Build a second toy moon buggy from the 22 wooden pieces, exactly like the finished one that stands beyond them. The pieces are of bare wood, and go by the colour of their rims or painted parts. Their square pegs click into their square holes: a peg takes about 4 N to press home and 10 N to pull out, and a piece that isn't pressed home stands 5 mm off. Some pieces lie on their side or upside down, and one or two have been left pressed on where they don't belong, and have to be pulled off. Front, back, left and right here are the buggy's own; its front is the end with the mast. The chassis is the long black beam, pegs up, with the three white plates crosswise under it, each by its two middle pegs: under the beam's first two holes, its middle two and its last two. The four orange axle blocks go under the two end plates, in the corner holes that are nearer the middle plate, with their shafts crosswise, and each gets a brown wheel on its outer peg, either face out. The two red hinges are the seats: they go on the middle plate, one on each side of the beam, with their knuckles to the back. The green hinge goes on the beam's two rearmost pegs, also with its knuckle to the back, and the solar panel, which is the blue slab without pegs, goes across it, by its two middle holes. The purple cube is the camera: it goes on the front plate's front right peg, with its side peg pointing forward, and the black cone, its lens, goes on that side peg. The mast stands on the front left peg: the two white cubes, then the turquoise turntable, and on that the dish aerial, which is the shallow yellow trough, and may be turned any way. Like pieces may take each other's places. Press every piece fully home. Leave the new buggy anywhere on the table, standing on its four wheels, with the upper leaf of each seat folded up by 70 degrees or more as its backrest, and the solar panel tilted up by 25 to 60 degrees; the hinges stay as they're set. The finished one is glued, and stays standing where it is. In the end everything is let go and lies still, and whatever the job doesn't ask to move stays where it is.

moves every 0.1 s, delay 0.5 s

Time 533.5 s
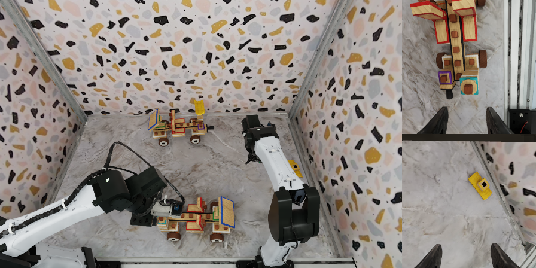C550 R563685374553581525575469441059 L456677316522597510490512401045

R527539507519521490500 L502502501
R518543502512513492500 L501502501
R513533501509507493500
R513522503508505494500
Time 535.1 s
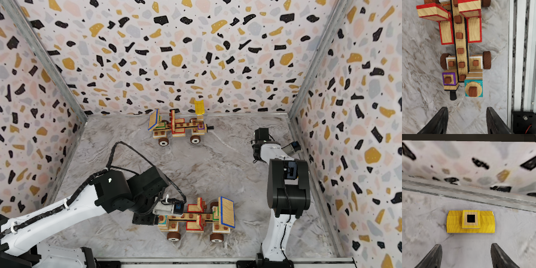C550 R586709383576563516521500402059 L457677318522597512491515402045

hold
hold
hold
hold
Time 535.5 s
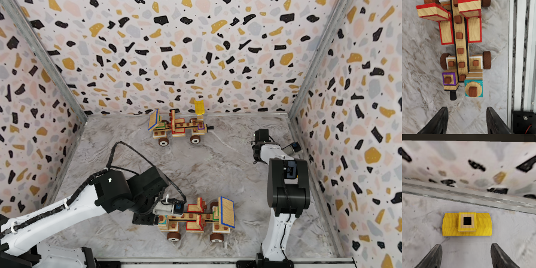C550 R586710382578561515519499402059 L457677318522597512491515402045

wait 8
R504505502
R510510502
R516517504
R519525504
R516528503
R512527503498497501500
R507521504499497501500
R504517504500497501500
R501514502499497501500
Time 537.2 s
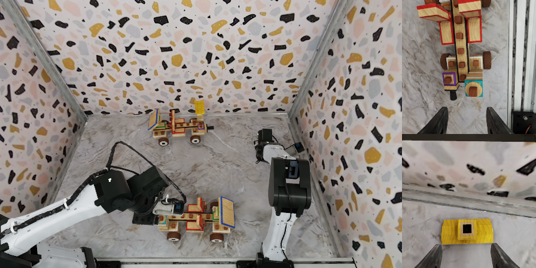C550 R592711383579560514517501401059 L457677318522597512491515402045

R499513500499497502500
R498512499498497502488
R497511498498497502488
R497511498498498502494
